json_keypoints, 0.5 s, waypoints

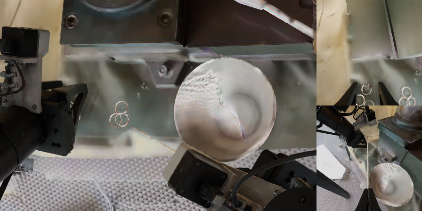R 177 -6 132, 43 80 -42, 87 -49 -3, 2. L 277 223 28, 59 -8 -80, -15 -99 -1, 32. Camera 151 -200 722, 14 39 -91, 6 -92 -39
{"right": {"points": [124.7, -101.5, 182.2, 167.1, -0.5, 132.0, 186.2, -11.2, 131.3]}, "left": {"points": [205.5, 232.9, 124.0, 272.7, 197.1, 27.7, 280.7, 249.0, 28.2]}}

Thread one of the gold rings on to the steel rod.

{"right": {"points": [134.2, -86.8, 159.7, 182.6, 16.9, 122.3, 199.9, 6.9, 122.2]}, "left": {"points": [205.8, 233.1, 124.2, 272.8, 197.2, 27.8, 280.8, 248.8, 28.3]}}
